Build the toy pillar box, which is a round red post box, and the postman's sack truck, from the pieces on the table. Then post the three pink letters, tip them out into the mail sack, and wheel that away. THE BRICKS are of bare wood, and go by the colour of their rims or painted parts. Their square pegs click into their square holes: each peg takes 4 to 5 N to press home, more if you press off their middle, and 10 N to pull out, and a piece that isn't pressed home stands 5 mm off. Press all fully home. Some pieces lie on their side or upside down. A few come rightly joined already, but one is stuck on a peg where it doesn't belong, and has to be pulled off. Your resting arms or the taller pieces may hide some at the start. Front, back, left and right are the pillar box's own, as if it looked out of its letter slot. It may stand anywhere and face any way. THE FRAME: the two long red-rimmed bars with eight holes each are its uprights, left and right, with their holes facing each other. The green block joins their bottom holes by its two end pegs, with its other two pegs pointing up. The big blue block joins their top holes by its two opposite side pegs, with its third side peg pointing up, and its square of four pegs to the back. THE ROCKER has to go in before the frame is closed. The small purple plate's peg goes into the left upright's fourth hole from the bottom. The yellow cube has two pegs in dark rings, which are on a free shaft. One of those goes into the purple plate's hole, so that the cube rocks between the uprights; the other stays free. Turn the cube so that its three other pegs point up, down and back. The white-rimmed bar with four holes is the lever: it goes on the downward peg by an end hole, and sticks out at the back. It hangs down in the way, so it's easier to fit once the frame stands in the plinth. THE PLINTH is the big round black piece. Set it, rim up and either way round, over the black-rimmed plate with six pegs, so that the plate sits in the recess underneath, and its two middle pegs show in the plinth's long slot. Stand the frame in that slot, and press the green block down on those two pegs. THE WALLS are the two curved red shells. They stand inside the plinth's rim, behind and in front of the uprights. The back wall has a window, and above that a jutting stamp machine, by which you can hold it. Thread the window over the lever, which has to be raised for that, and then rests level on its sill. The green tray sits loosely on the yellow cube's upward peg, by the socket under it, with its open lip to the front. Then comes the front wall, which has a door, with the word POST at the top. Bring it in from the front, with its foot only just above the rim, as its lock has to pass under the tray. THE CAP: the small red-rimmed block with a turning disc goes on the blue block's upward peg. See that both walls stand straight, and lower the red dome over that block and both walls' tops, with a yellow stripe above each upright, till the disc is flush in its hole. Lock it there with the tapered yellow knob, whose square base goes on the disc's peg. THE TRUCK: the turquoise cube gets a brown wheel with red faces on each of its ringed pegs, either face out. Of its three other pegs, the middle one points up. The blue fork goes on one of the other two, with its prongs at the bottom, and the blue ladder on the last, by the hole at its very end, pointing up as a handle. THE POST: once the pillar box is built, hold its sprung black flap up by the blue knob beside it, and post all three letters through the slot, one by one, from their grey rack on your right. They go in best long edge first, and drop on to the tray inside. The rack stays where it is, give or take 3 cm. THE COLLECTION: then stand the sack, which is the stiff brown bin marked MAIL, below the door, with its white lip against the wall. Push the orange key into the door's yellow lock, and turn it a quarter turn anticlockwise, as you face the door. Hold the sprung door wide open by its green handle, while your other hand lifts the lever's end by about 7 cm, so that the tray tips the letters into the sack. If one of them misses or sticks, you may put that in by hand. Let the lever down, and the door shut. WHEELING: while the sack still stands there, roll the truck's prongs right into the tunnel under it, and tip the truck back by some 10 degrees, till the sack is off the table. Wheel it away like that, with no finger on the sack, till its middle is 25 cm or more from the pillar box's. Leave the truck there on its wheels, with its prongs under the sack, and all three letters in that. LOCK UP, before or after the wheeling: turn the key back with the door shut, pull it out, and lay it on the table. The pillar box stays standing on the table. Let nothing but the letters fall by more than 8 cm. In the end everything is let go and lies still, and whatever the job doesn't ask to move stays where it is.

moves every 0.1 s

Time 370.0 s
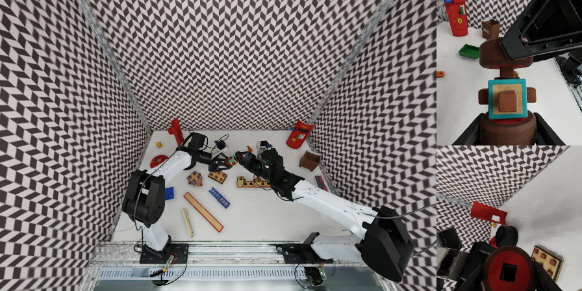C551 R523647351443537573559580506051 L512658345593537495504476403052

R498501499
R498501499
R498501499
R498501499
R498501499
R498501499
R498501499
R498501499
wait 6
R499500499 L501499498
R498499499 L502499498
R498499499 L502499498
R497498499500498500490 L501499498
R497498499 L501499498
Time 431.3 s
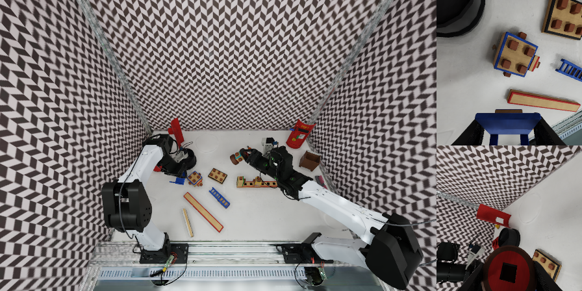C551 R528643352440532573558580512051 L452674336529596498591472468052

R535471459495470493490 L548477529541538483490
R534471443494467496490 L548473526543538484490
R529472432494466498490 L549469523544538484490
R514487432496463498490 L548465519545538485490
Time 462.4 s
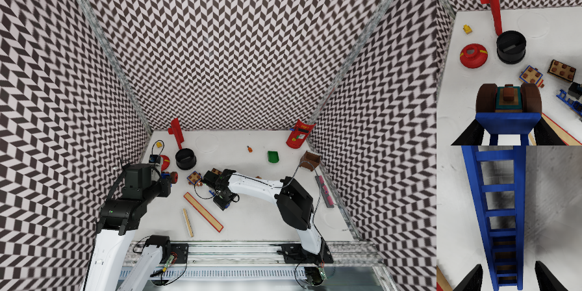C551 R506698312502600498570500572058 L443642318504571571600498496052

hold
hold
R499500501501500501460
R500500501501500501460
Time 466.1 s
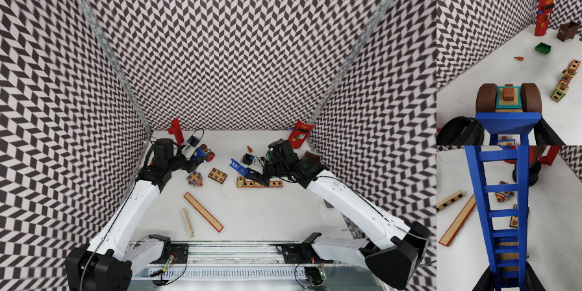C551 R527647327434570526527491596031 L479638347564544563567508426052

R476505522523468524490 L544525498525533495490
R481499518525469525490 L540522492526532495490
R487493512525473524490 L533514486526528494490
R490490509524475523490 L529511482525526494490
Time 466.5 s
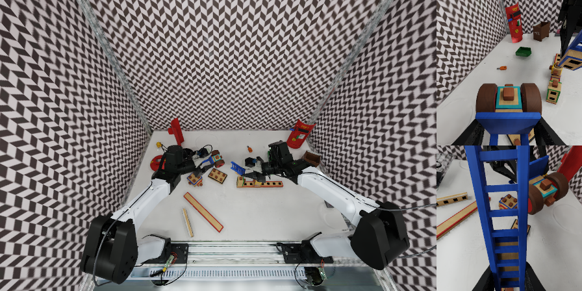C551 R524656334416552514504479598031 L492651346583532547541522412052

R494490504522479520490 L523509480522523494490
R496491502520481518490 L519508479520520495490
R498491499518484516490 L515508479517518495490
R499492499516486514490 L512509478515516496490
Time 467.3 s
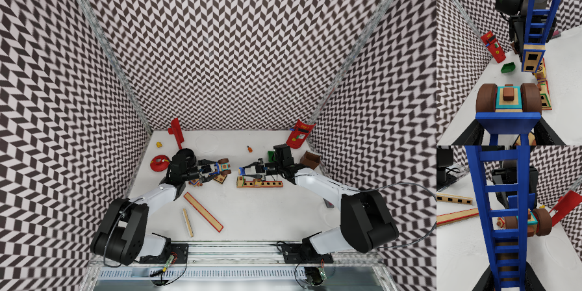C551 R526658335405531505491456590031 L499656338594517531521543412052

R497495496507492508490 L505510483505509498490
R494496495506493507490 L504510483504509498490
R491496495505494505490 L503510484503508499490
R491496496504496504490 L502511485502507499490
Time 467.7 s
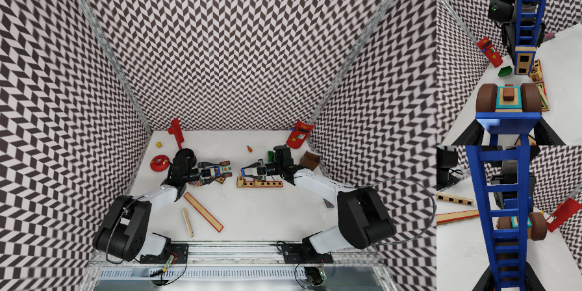C551 R525658335403526503489451587031 L500658336595514526516548414052

R489495497503497503490 L502510486502506499490
R489496496501497503490 L502511486501506499490
R490497498500498502490 L502510487501506499490
R491499499 L501510487500505499490
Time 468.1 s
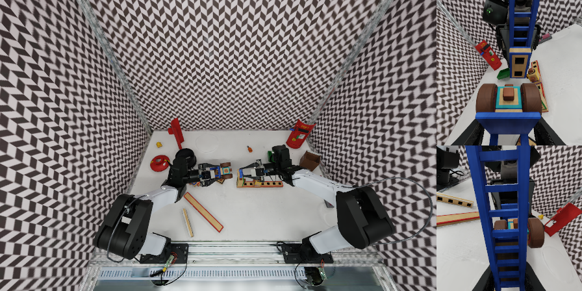C551 R523658334403525501488449585031 L501658334596513524514551415052

R493499499 L501509488499505500490
R495499499 L501509489499504500490
R496499500 L501509490498504500490
R497499500 L500509491498503500490
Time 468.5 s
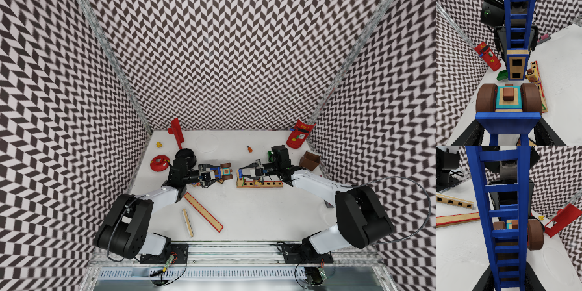C551 R522658334403524501488449585031 L501658334596513523513552416052

R497499500 L500509491498503500490
R496499499 L500509491498503500490
R497499500 L500509491497503500490
R497499500 L500509491497503500490
R497499499 L500509491497503500490
R496499499 L500509491497503500490
R497499500 L500509491497503500490
R497499499 L500508493498503500490
R497499499 L500505495
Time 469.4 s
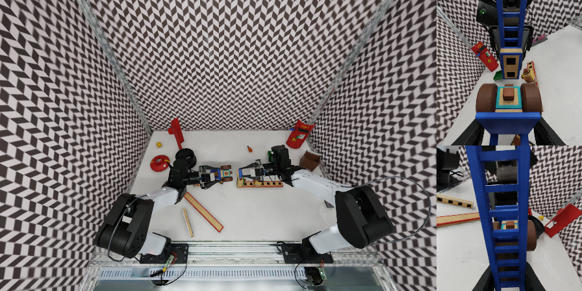C551 R522658334403524501488449585031 L501660332597513521512551415052

R496499499 L500502498
R496499500
R497499500
R497499500
R497499499
R497499499
R497499499
R496499500
R496499500
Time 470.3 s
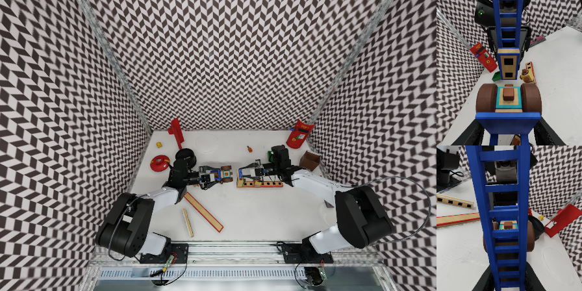C551 R522658334403524501488449585031 L501660332597513520511551414052

R497499500
R498499500
R498499500
R498500500
R498500500
R496500500
R494501500
R491501500
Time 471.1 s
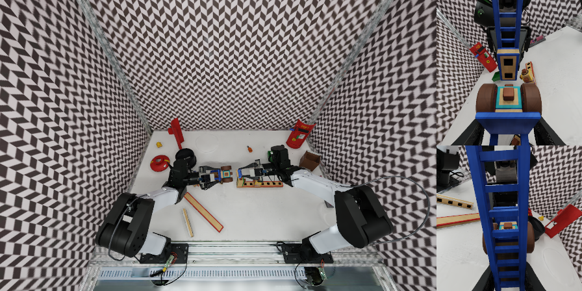C551 R522658334403524501488449585031 L501660332597513520511550414052

R490502500499500501490
R491501500
R492501500
R493499501499500501490
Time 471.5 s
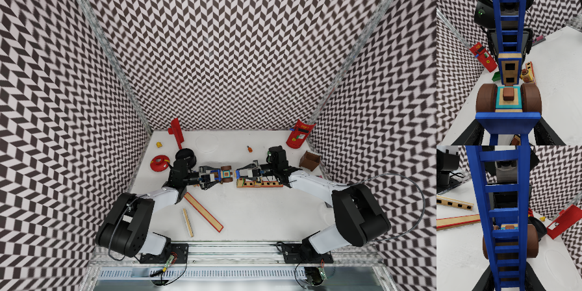C551 R519658333403524500488450586031 L501660332597513520511550414052

R493499501
R494499501
R494499501
R496498501
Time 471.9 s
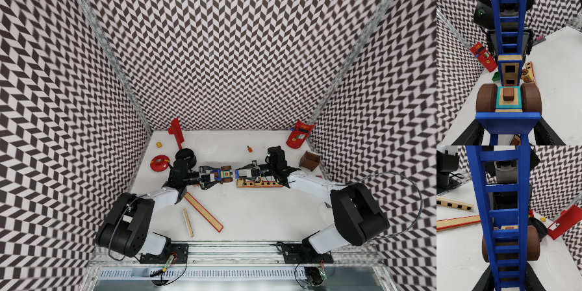C551 R518659333403523500488450586031 L501660332597513520511550414052

R496499501
R497499501
R497499501
R497499501
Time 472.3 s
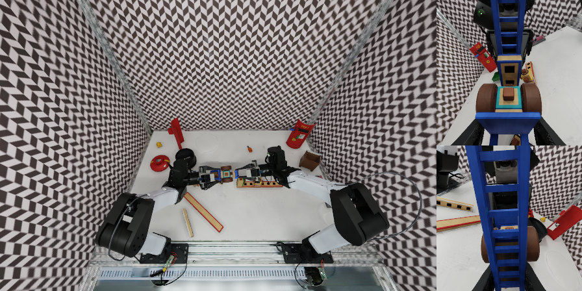C551 R518659333403523500488450586031 L501660332597513520511550414052

R497499501
R497499501
R497498501
R497498501
R498498501
R498498501
R498498501
R498498501
R498498501
R498498501
R499498501
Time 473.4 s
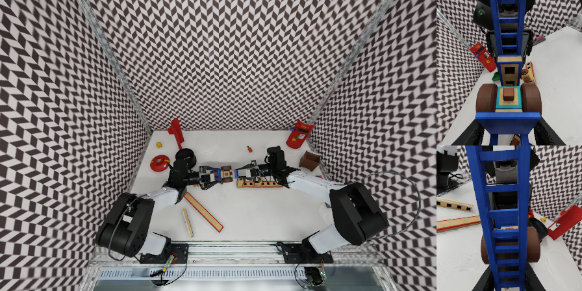C551 R518659333403523500488451586031 L501660332597513520511550414052

R499498501
R499498501
R500498501
R500498501
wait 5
R499499501
hold
R498499501500499501490
R498499501
R498499501
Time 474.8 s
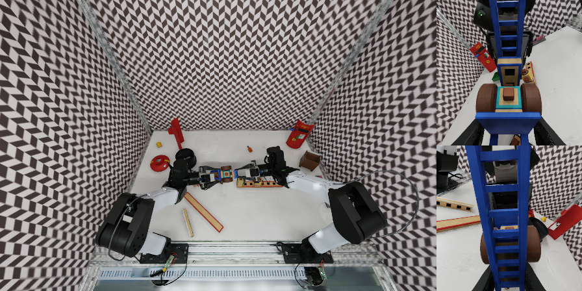C551 R518659333403523500488451586031 L501660332597513520511550414052

R498497500
R498496500
R498496500
R499496500
R499497500
R499497500
R499497500
R499497499
R499497499
R499497499
R499497499
R499497499
R499497500
R499497499
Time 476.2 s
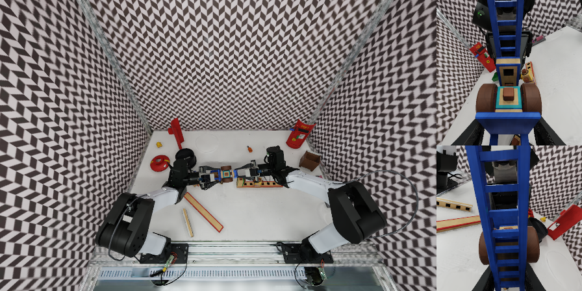C551 R517659334403523500488451586031 L501660332597513520511550414052

R499498499
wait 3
R500499500
hold
R500499500
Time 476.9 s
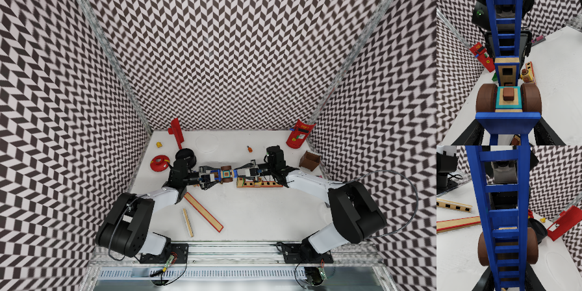C551 R517659334403522500488450586031 L501660332597513520511550414052

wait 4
R499501499
R498501499
R498501499501499500490
R497501499
R498501499
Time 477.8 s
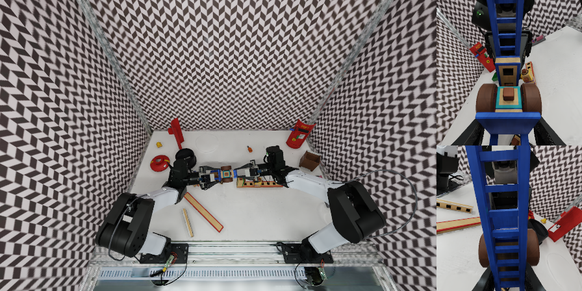C551 R517659334403522499488451586031 L501660332597513520511550414052

R497501499
R498501499
R498501499
R498501499
R498501499
R498501499
R498501499
R498501499
R498501499
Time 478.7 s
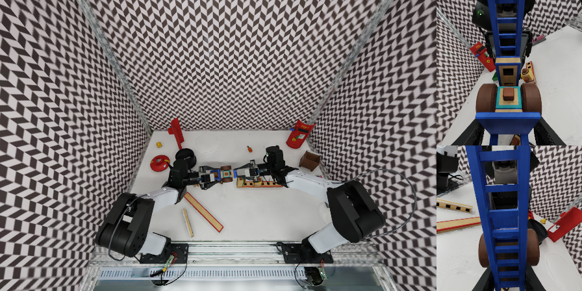C551 R516659334402522499488450586031 L501661332597513520511550414052

hold
hold
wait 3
R500502499 L500499500
R501503499499500499490 L499499501500499500490
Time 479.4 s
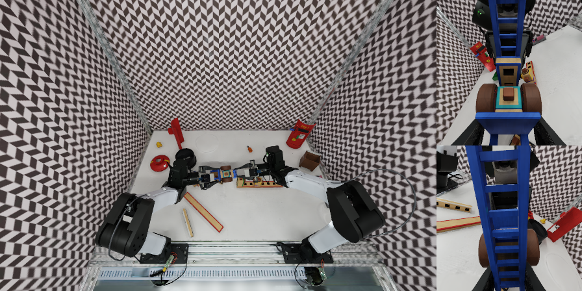C551 R516659334402522499488449585031 L501661332597513520511550414052

R502504500498501499490 L499498502
R503505500 L498497503501498500490
R503505500497501499490 L498497503
R503505500497501499490 L498497503
R503504500497501499490 L498497503
R503504500 L498497503
R503504500 L499497503
R503504500 L499497502
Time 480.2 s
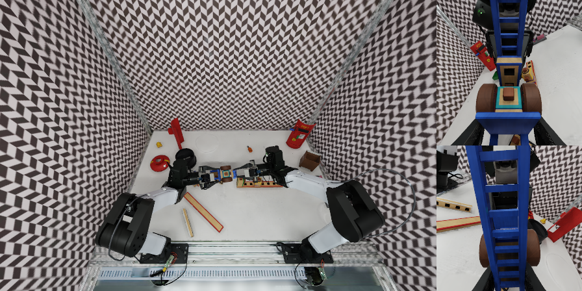C551 R516659334403522499488449585031 L501661332597513521512550414052

R503504500 L499497502
R503504500 L499497502
R503504500 L499497502
R503504500 L500497501
R503504500 L500497501
R503504500 L499497501
R502503500 L499497502
R502503500 L499496502
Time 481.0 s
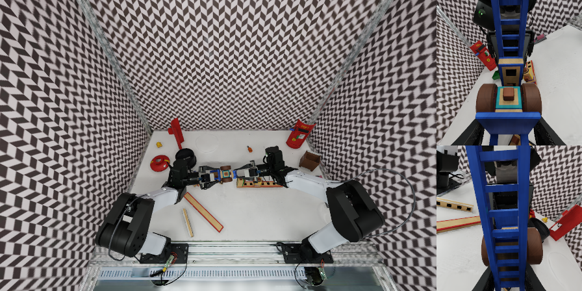C551 R516660333403523499487451586031 L501661332597513521512550414052

L499496502
R501498502 L499496502
R501497502 L500496501
R501497502 L500496501
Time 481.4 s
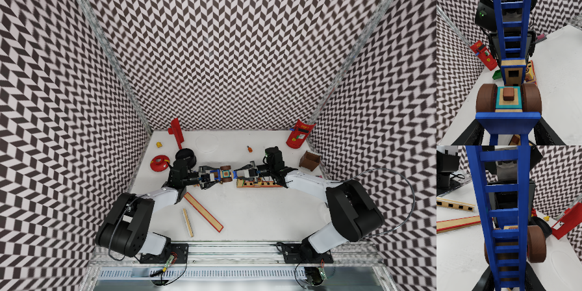C551 R517661333403524498487453588031 L501661332597514521512550414052

R501496503 L500496501
R500496503 L499496502
R500496503503501501490 L499496502
R500496503503501501490 L499496501
R500495503503501501490 L500496501
R500495503504501501490 L500496501
R500494504504501501490 L499496501
R500494504504501501490 L499496502
R500494504504501501490 L499496501
R500494504504501501490 L500496501
R501497503502501501490 L500496501
R503500502500500500490 L499496501
R503500502 L499496502
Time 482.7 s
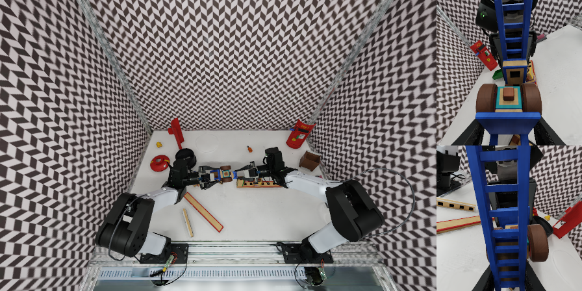C551 R517662333403524498487455588031 L501661332597514521512550414052

R503500501 L499496501
R503498501 L500496501
R503497502 L500496501
R504496502503500501490 L499496501
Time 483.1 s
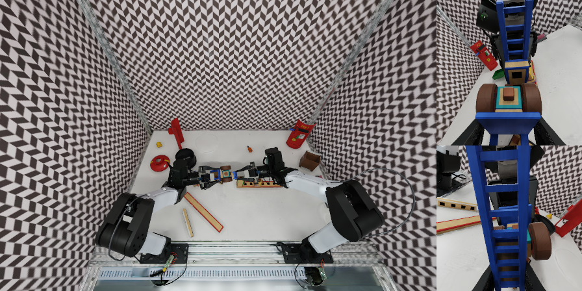C551 R517662332403525498487456589031 L501661332597514521512550414052

R503494503504499502490 L499496501
R502493504504499503490 L499496501
R501492504505498503490 L500496501
R500492504505498503490 L500496501
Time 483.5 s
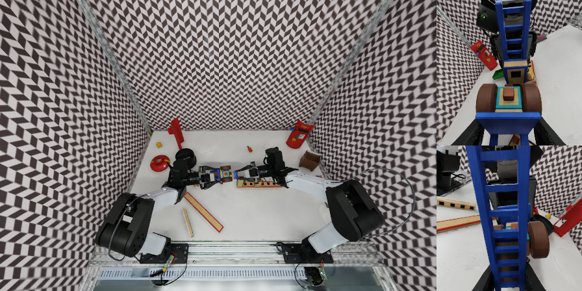C551 R517662333403525498487456589031 L501661332597514521512550414052

R499491504505498503490 L500496501
R499490505506498504490 L499496501
R499489506506498504490 L499496501
R499488506506498504490 L500497501
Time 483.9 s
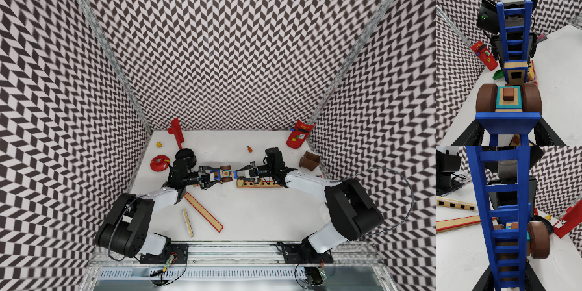C551 R517662333403524498487455588031 L501661332597513521512550414052

R499489505505498503490 L500497501
R500489505505498503490 L500498501
R500489505505498503490 L500498501
R500490505505498503490 L500498501
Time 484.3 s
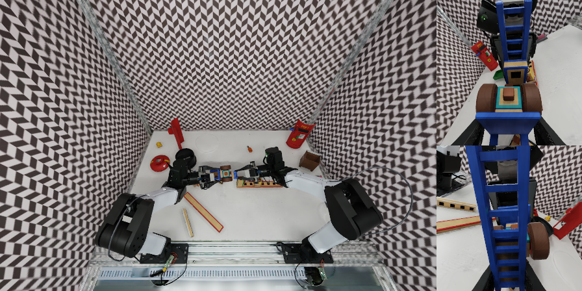C551 R517662333403523497486454588031 L501661332597513521512550415052

R500491505505499503490 L500498501
R500490505505499502490 L500498501
R500490505505499502490
R500491505504499502490
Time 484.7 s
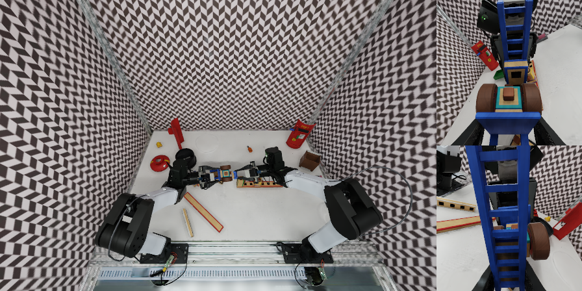C551 R517662333403523497486454588031 L501661332597513522512551415052

R500491505504499502490
R500491504504499502490
R500491504504499502490
R500491504504499502490
R500491504504499502490
R500491504504499502490
R500492504503499502490
R500494503503499502490
R500497501
